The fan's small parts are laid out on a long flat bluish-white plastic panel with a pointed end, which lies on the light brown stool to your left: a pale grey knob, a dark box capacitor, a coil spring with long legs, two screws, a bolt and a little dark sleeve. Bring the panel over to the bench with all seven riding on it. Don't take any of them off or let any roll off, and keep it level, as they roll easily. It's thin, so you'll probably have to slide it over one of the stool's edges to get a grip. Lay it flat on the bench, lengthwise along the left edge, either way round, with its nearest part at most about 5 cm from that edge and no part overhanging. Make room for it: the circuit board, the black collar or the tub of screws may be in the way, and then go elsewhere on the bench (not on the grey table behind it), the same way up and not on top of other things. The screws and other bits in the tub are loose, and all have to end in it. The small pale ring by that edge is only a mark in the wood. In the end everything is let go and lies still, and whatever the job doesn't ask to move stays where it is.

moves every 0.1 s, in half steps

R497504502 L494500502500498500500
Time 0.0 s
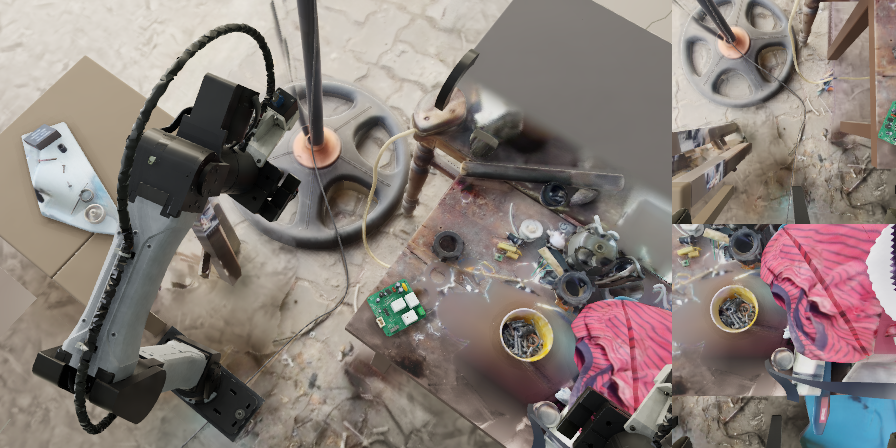C570 R585689255526588539581501441093 L477690338527589537580501440094

R493506507500496500500 L491500504500494500500
R473526525496486501500 L463496513502480499500
R456542543496476501500 L435494521504466499500
R430566568493460500500 L397490532506444498500
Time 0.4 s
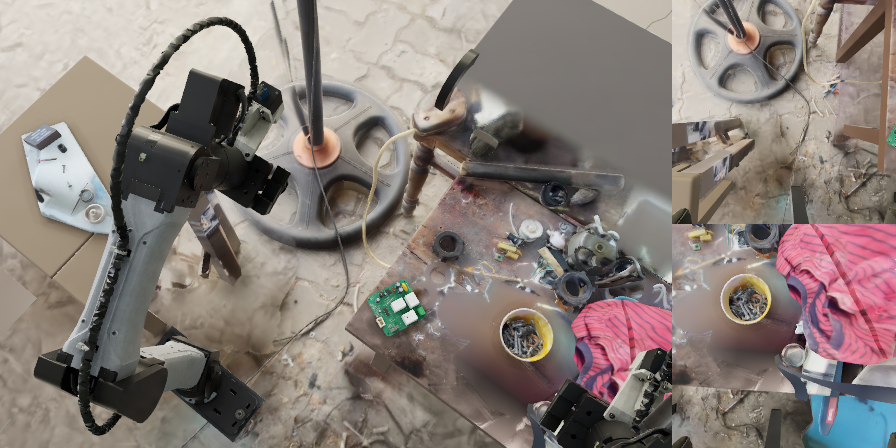C570 R579694259521590538586501450093 L471691341523589539586501449094

R416578584492454498500 L374484535511432498500
R406588600492446496500 L357478534512422497500
R406592608492444496500 L351478531513418498500
R408598611493446497500 L350480527512416500500
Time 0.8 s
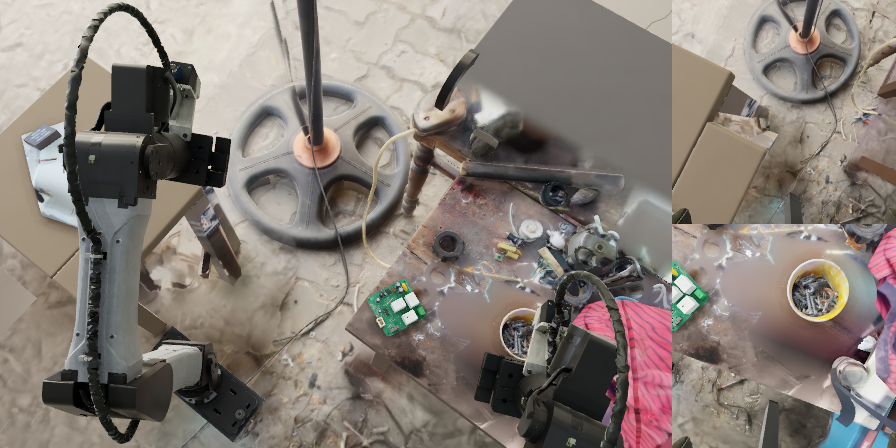C570 R562709273507593535598500480093 L448689347505587549599501488094

R408604615493444497500 L350478522513414501500
R404604616493442497500 L349476518513414501500
R401602618493440497500 L349474518513414501500
R399602616493438497500 L368474515512426504500
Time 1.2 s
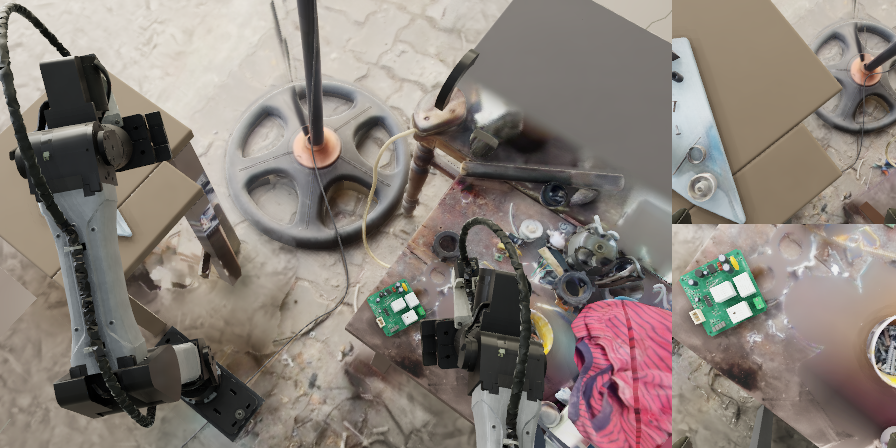C570 R545727289497596527599500511093 L424688350482586549595501532094

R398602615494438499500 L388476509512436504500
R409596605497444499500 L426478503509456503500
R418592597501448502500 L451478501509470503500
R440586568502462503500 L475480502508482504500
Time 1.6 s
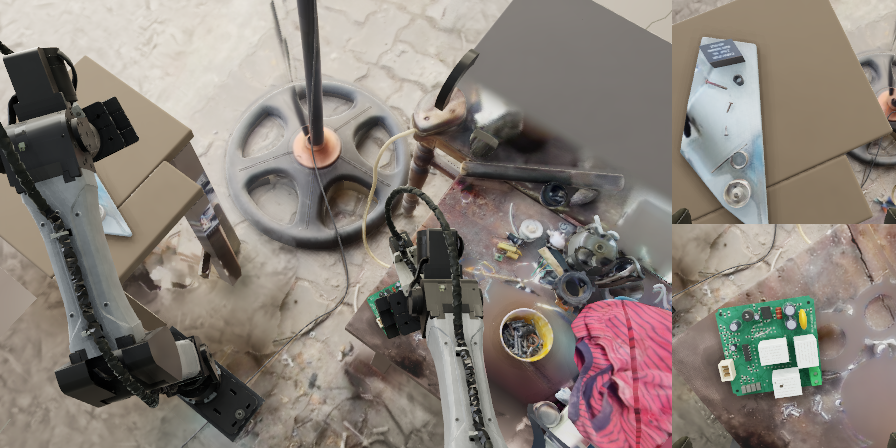C570 R532746304492598519593500538093 L412687351471584546586501552094

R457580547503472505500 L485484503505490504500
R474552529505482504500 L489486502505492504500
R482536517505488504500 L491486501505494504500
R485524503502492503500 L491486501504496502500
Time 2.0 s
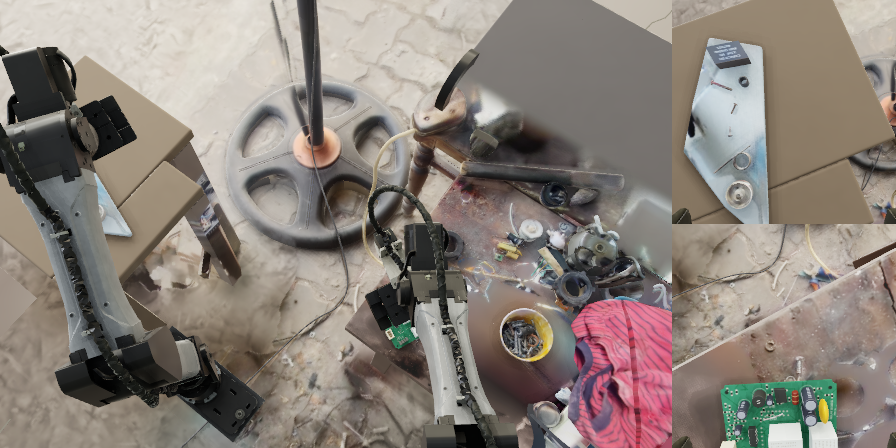C570 R530753309490597521590499544093 L412687351470584546584501554094

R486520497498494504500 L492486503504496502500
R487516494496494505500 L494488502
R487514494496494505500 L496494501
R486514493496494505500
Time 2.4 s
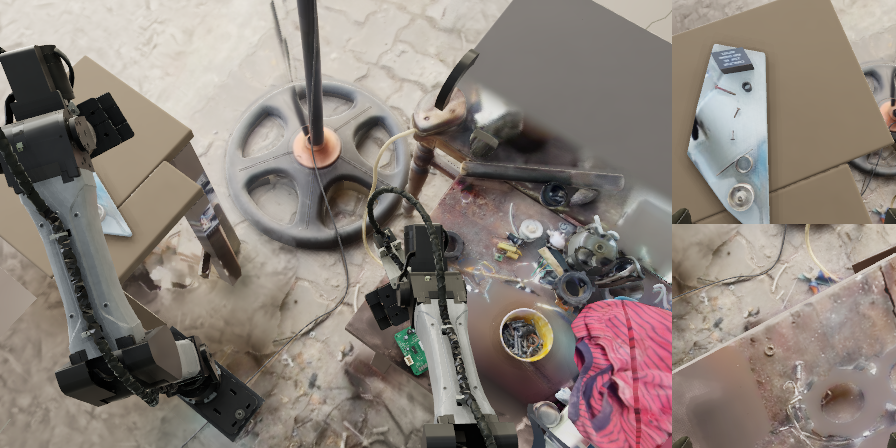C570 R530753309490597522589499545093 L411685351469583546584501555094

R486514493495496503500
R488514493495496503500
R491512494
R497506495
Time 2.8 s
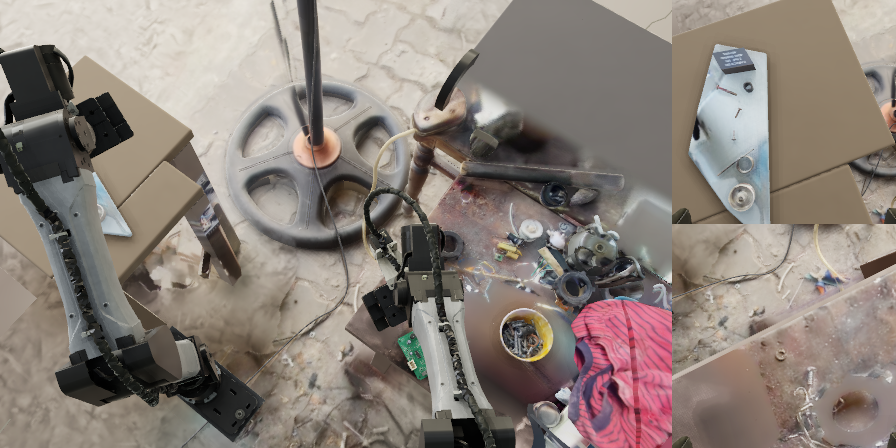C570 R528755309488597520588501547093 L411685351468583546583501555094

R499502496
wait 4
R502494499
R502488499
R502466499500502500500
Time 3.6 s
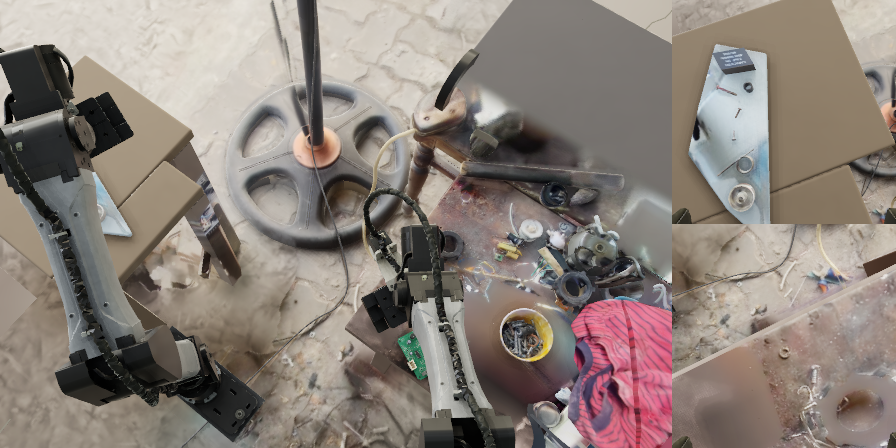C570 R528755308488597519588502547093 L411685351468583546583501555094

R502442499502504499500
R508428495503524498500
R517422489506544498500
R526434478506566498500
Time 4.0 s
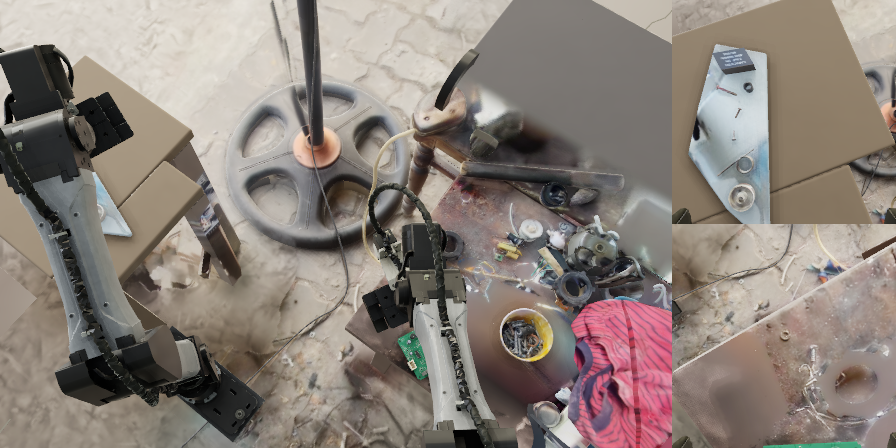C570 R528749306489598519592503538093 L411685351468583546583501555094

R533452474505578497500
R535474465502588496500
R537484466502592496500
R538482468504594495500
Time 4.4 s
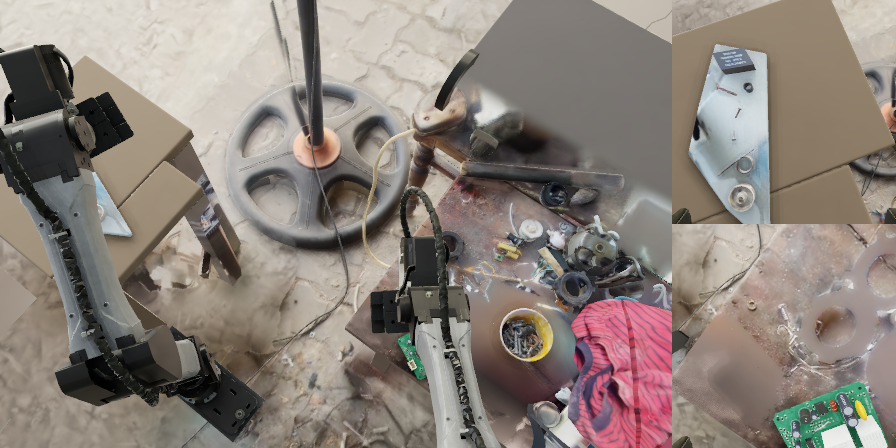C570 R531748300497598519600503501093 L411685351468583546583501555094

R540476474508594495500
R541474475510596493500
R542476473508596495500
R542478470507596493500
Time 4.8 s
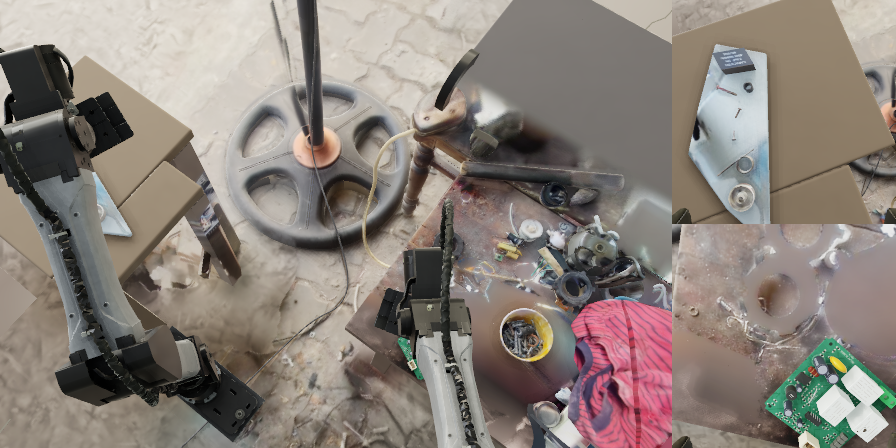C570 R535747295506598519592502460093 L411685351468583546583501555094

R543478467507596493500
R543492464506594491500
R543506464506592491500
R539526472506574491500
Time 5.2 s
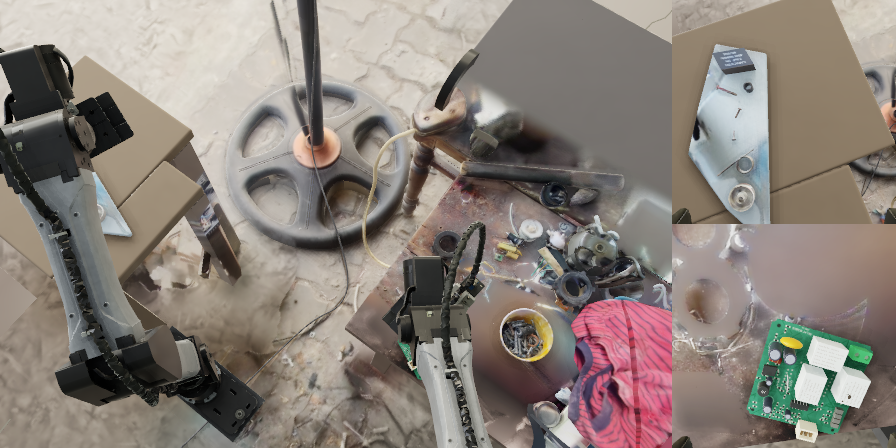C570 R538749290514598513568500427093 L411685351468583546583501555094

R532538484506556491500
R525530498509536492500
R523520509509522492500
R520508513509514492500
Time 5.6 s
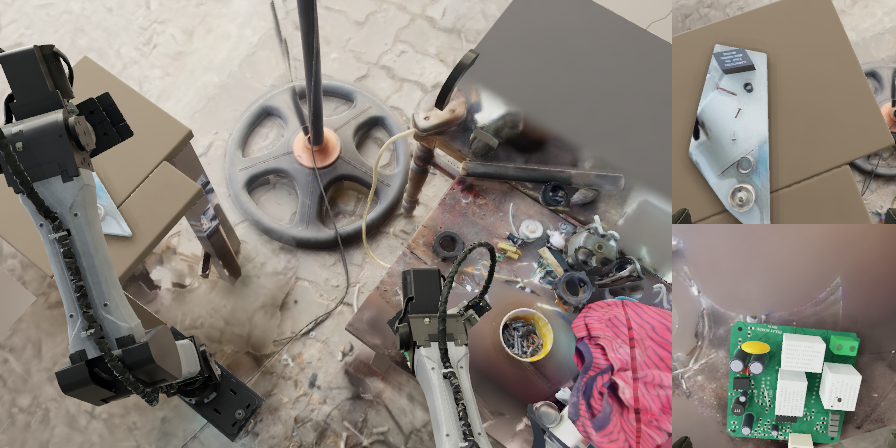C570 R539755288515598511556501417093 L411685351468583546583501555094

R520500513506510491500
R520496508505510489500
R520496506503508491500
R520496506503508491500
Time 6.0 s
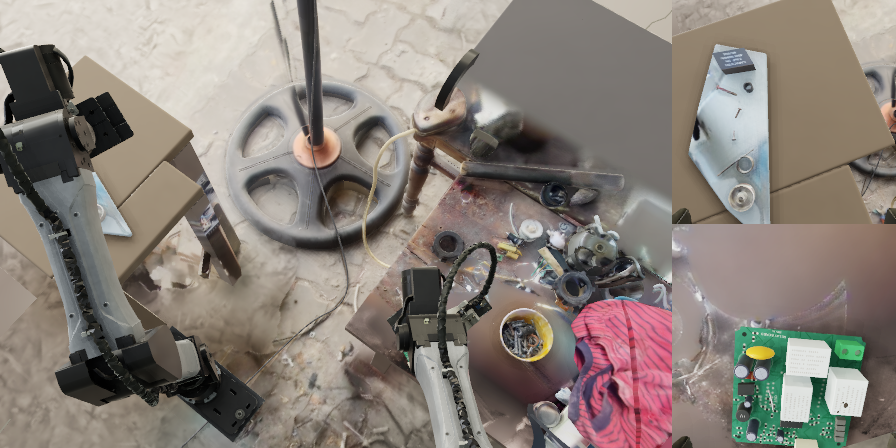C570 R539755288516598512555501417093 L411685351468583546583501555094

R520496506503508491500
R517496503502506492500
R514498503501504494500
R508498502
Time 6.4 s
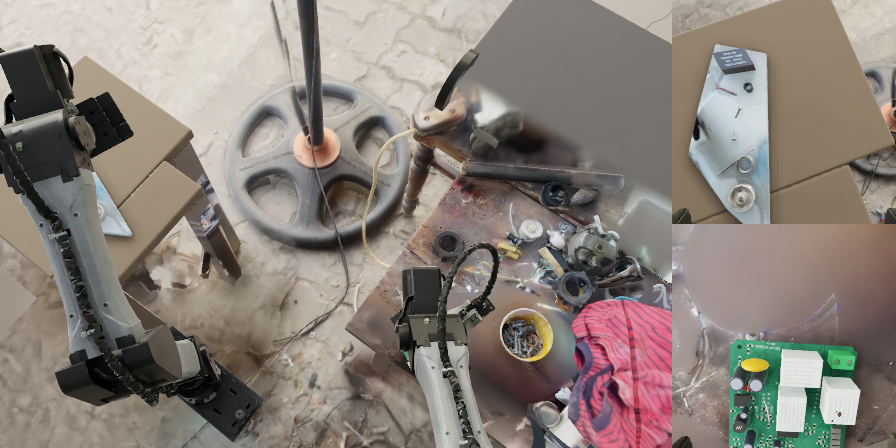C570 R541755289520597513553500416093 L411685351468583546583501555094

R506498501
hold
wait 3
R498504501501504502500
R498510501501510502500
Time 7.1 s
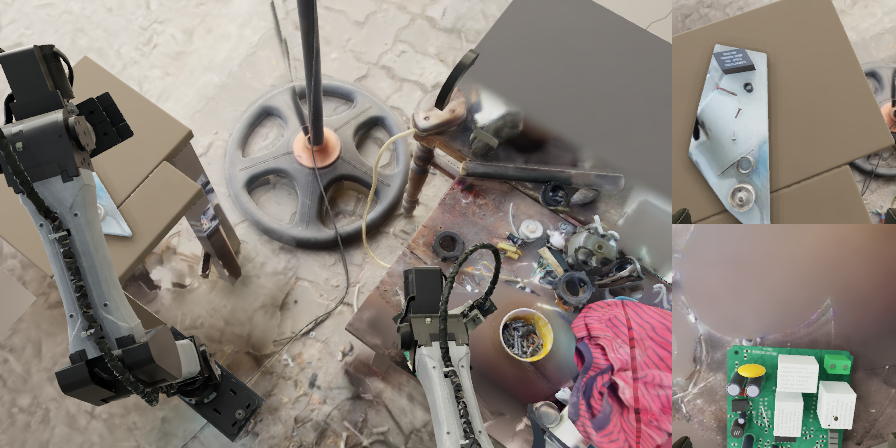C570 R541755289520597513552500415093 L411685351468583546583501555094

R498512501501510502500
R497518499500510500500
R496520498500510500500
R497520495500510500500
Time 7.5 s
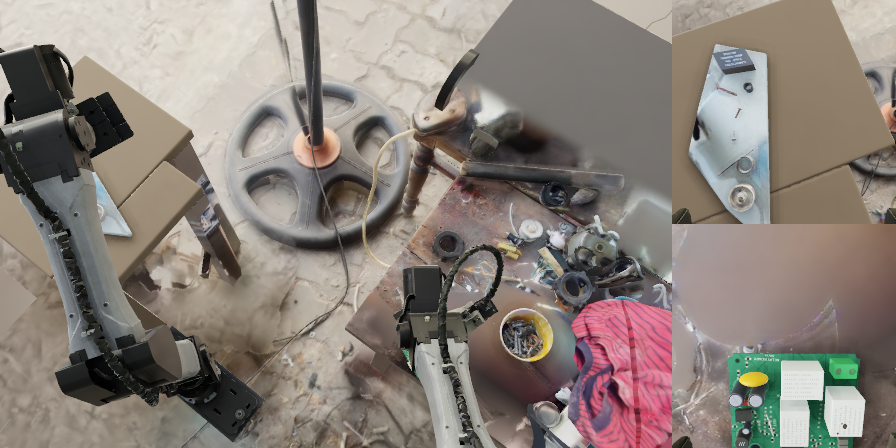C570 R542757290521597513548501412093 L411685351468583546583501555094

R496522493497506499500
R497524492
R497526495
R497526492
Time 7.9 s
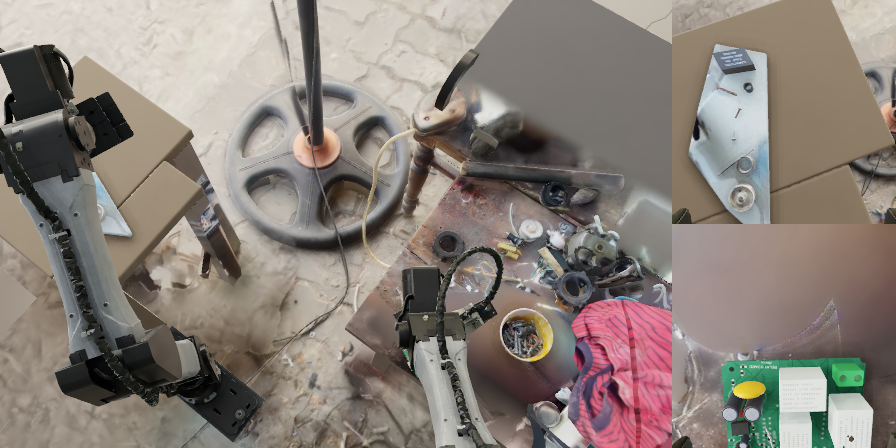C570 R542759290521597512546501411093 L411685351468583546583501555094

R496526493
R497524492
R496524493
R496524493
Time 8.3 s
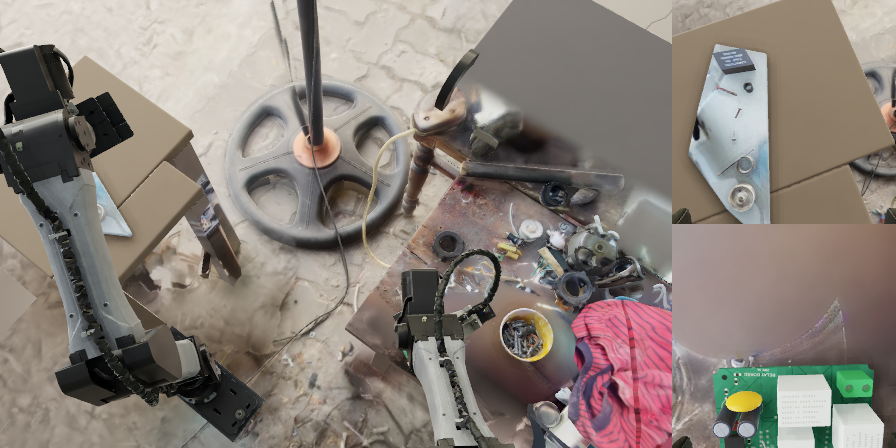C570 R542762290521597512546501411093 L411685351468583546583501555094

R496524493
R498524494
R498524494
R496520493
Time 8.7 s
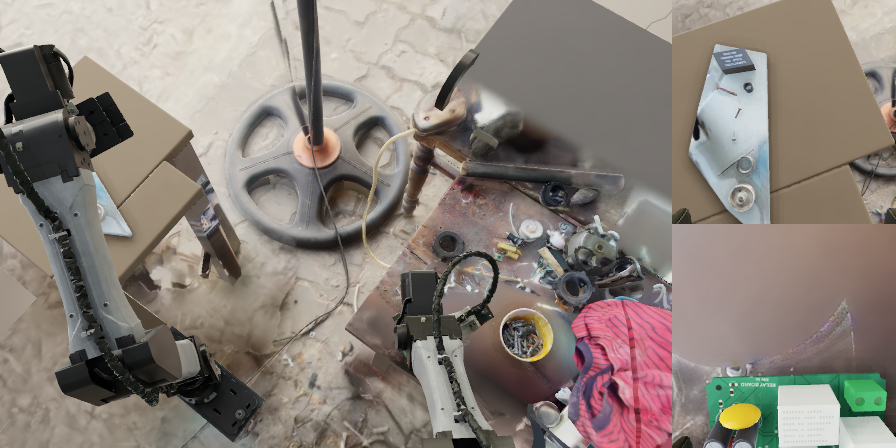C570 R542765290521597512545501411093 L411685351468583546583501555094

R496514493
R496512491
R498510489
R500500500500500500500
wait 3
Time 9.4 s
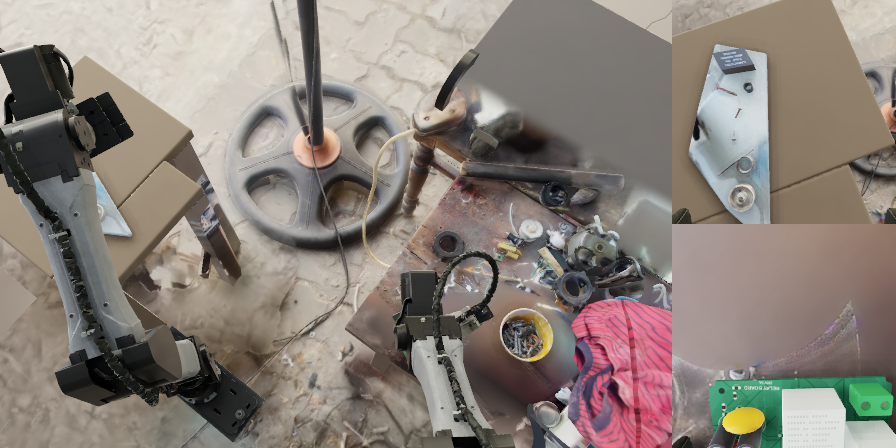C570 R542765290521597513545502411093 L411685351468583546583501555094

R498500501500500500467
R500500500500500500467
R499500498500500500482
R499500498500500500482
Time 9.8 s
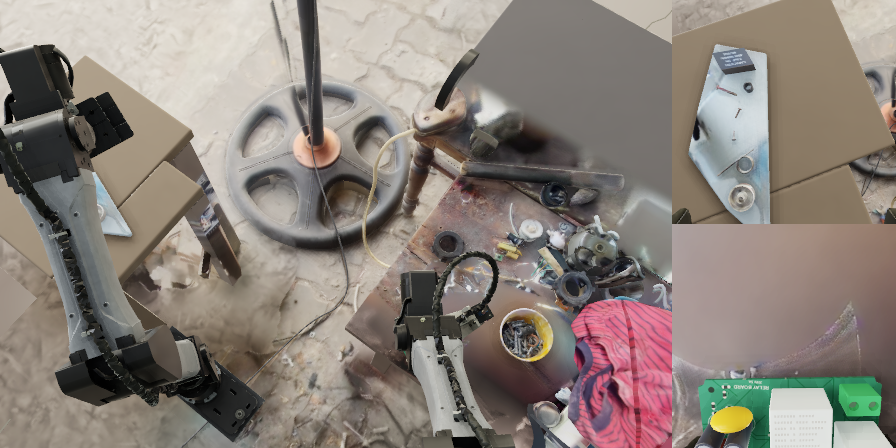C570 R542765290521597513545502411080 L411685351468583546583501555094

R499500498500500500482
R500496500
R500494500
R503478498
R505462497
R528452484
R551442476
R575450465
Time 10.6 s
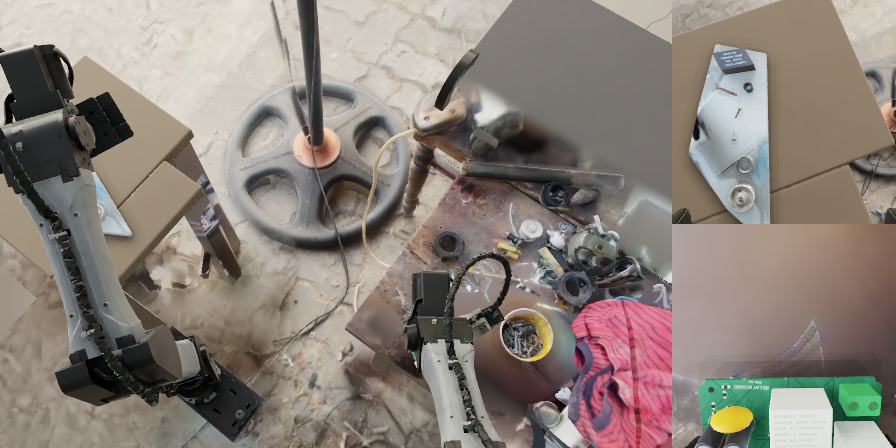C570 R547761288522597512543501410080 L411685351468583546583501555094

R583468452
R564502455498492501490
R543524471499488503490
R517526496505488504490
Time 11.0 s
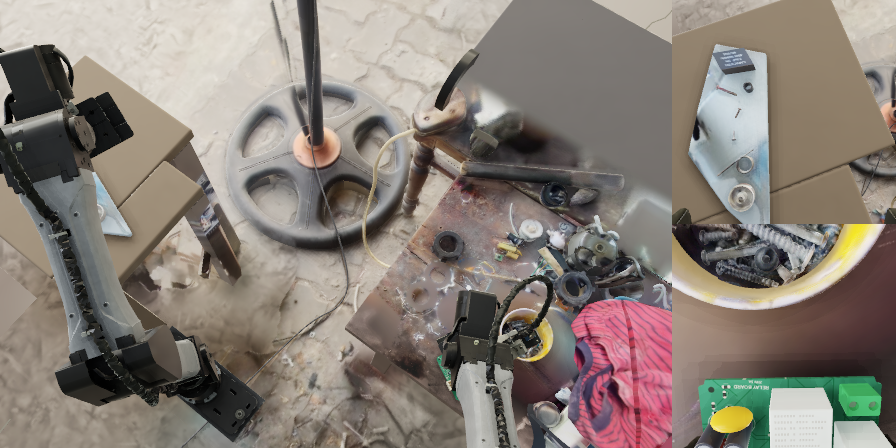C570 R558762279523597508541498409080 L411685351468583546583501555094

R504524509507488503490
R497516517508490502490
R497512514507492503490
R497506509505494504490
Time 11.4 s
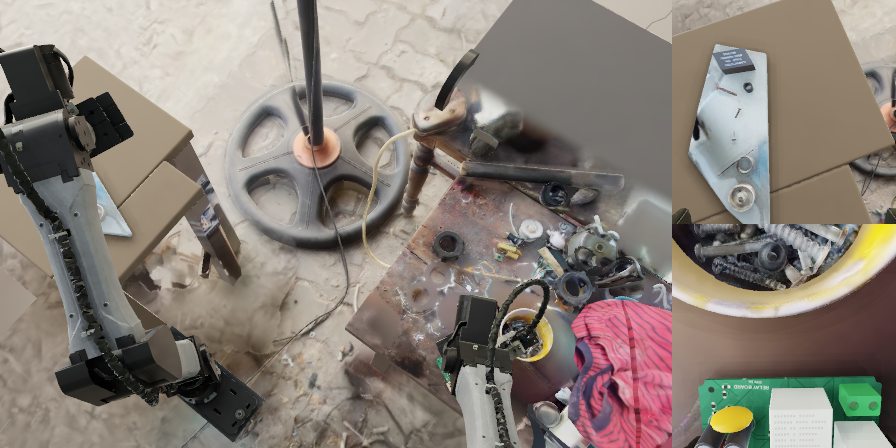C570 R559765280523597511544500410080 L411685351468583546583501555094

R497502509505496504490
R496502508502496503490
R496502505
R497502502
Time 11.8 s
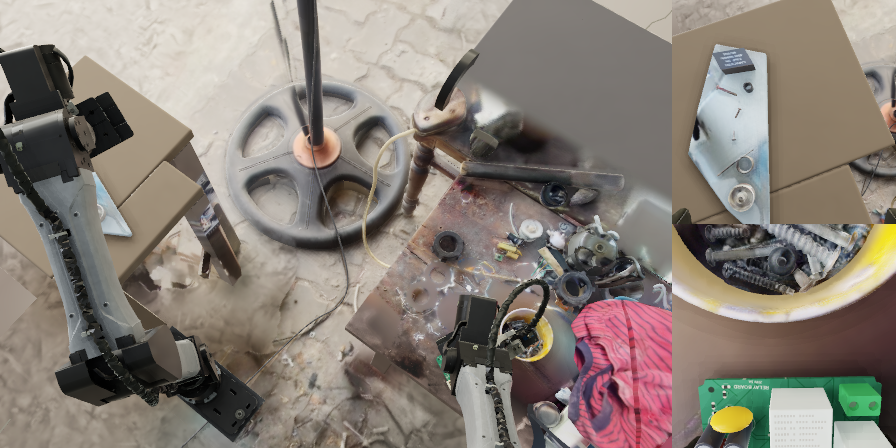C570 R559765281522597512544501410080 L411685351468583546583501555094

R497502502
R497500502
hold
hold
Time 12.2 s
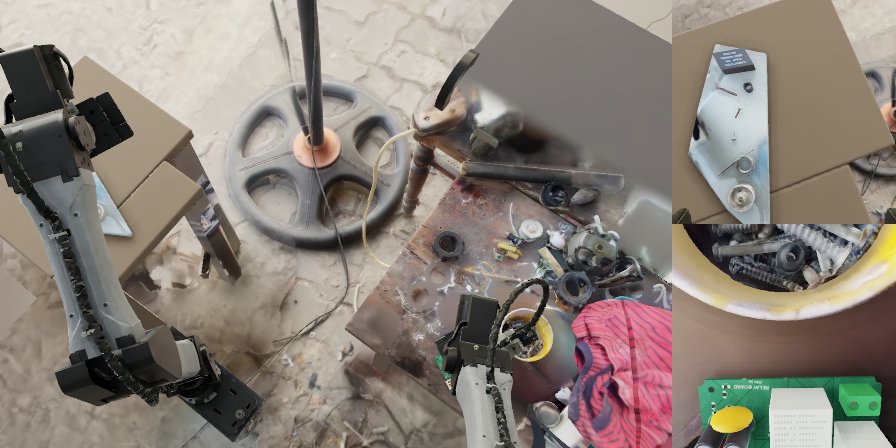C570 R558765281521597512545501411080 L411685351468583546583501555094

hold
hold
R500500500500500500514
R500500500500500500514
